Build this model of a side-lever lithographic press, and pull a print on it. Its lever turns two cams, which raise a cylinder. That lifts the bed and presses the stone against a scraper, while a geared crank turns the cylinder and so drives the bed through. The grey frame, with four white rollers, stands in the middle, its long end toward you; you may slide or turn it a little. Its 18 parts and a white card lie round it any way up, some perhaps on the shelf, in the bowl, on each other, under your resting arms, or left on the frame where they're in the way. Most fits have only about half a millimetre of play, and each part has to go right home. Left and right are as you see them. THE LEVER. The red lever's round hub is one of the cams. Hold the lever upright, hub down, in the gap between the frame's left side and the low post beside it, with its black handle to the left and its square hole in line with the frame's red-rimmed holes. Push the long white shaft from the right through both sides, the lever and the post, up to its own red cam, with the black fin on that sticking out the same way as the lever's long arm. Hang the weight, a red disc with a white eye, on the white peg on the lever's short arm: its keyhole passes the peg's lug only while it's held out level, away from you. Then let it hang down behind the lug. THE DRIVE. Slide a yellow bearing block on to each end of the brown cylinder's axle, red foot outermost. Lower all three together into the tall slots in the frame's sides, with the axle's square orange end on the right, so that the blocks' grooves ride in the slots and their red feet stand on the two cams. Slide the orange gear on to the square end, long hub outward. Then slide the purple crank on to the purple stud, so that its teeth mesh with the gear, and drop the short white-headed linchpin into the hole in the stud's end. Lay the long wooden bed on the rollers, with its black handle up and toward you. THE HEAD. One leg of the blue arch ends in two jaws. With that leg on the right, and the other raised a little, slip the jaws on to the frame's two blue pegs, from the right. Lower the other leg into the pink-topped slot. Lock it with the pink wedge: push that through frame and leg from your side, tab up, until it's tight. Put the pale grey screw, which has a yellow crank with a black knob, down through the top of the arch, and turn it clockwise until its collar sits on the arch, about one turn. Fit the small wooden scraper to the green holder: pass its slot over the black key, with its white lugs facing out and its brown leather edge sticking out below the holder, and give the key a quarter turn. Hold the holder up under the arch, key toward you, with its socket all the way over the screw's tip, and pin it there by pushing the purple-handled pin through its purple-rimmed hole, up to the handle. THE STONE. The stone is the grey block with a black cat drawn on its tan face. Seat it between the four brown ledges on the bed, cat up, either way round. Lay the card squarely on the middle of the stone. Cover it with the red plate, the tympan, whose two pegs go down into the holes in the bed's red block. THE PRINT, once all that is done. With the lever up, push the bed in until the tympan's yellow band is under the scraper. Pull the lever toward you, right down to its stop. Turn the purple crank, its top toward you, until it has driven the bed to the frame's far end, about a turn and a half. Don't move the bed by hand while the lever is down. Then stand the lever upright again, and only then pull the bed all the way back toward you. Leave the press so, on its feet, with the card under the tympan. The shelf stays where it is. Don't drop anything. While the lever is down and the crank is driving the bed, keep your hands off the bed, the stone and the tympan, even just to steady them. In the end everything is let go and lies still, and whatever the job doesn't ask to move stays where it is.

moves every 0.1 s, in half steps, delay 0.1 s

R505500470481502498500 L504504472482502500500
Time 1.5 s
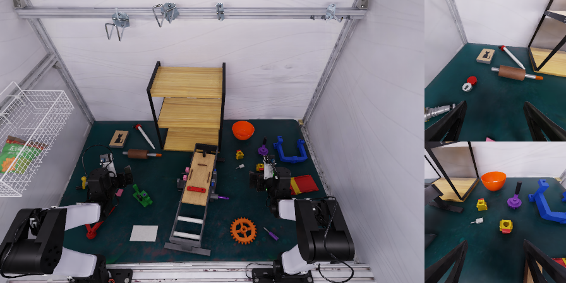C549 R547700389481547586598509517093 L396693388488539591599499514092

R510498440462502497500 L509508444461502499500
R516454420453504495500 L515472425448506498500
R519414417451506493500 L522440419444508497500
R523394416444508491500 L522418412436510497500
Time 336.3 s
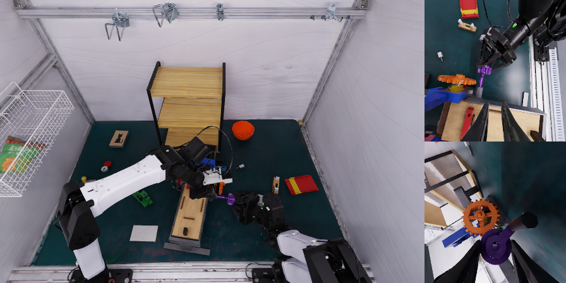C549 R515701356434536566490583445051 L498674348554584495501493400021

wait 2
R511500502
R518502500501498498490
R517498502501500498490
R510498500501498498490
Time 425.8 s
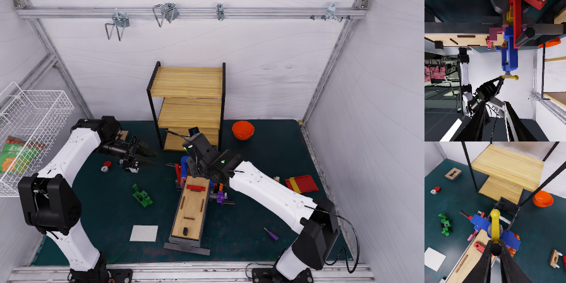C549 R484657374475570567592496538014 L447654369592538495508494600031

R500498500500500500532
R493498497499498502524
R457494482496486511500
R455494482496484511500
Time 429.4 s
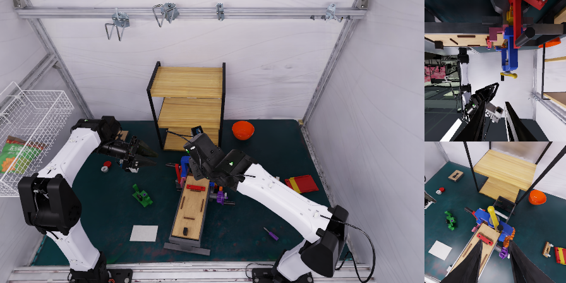C549 R487649367476569568593496537045 L447654369592538495508494600031

R500506500
R498506500
R498504500
R498504500
R498504500
R498504500
R498504500
R498504500
R498504500
R484496504488484493460
R471486509476468487460
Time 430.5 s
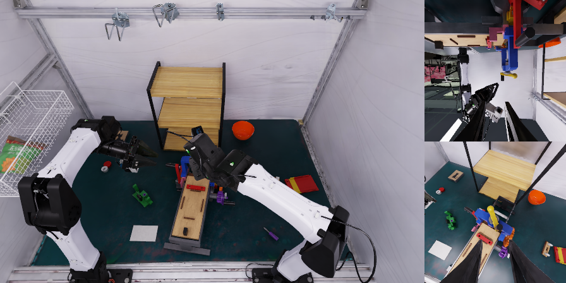C549 R487649366476570567592495538024 L447654369592538495508494600031

R439490539471452490476
R424508561470444493500
R434550559473452492500
R446572548478460493500
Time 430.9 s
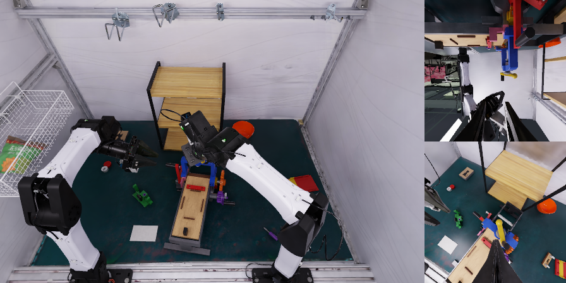C549 R477646378466577554584499554000 L447654369592538495508494600031

R468572522485472495500
R479552517492480500500
R488542511496488501500
R494544510496490501500
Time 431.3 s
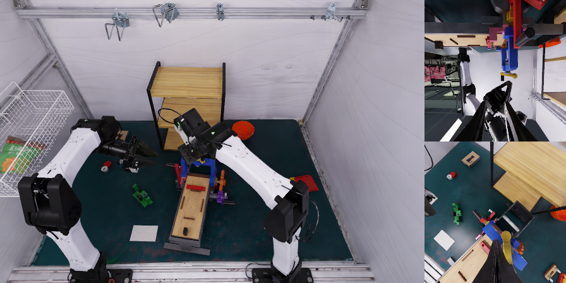C549 R474657380466582546579499561000 L447654369592538495508494600031

R494530510497492503500
R494512510499494504500
R492496510501494506500
R494496508501494506500
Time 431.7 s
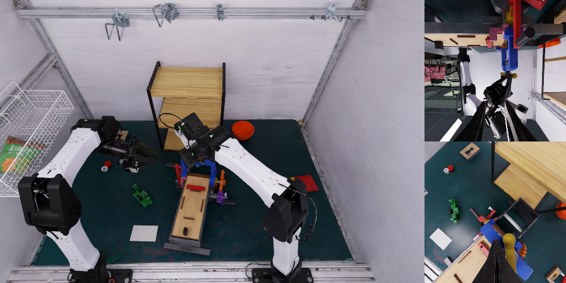C549 R474661380466583544578499562000 L447654369592538495508494600031

R496496507501494504500
R496498507501496504500
R497498505
R497500503
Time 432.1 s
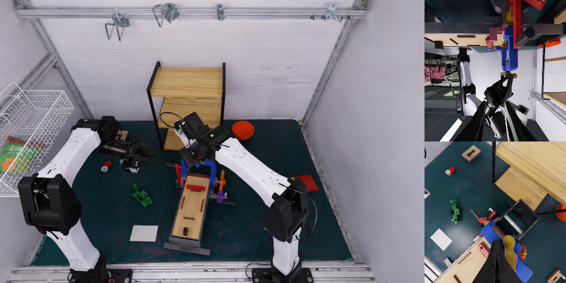C549 R474661381464582544578500563000 L447654369592538495508494600031

hold
hold
hold
hold
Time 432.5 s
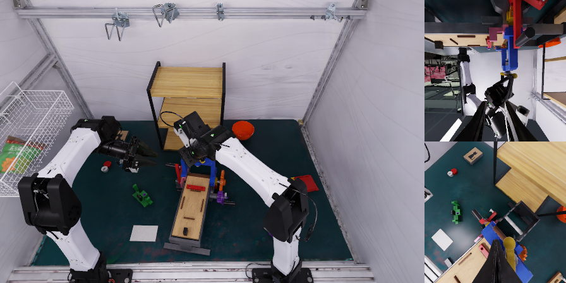C549 R473660381463582544577501564000 L447654369592538495508494600031

hold
R508504508500498498500
R515504519
R519504528
R524506533
R529508534
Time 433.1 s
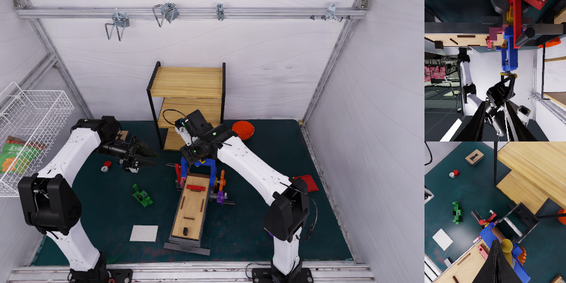C549 R474660383460581542575503566000 L447654369592538495508494600031

R528508532
R539508528501506494500
R552508521503508493500
R561510516502510491500
